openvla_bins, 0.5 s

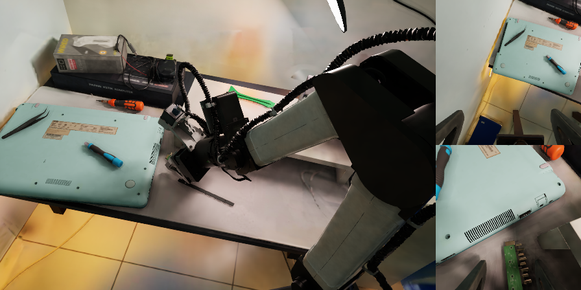R -87 27 669, -67 11 73, 54 -61 59, 52. L -376 -80 352, -21 24 95, 97 -10 24, 94. Camera 553, 10 -65 -75

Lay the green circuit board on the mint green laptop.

128 129 128 129 128 128 83 128 128 128 128 128 128 255
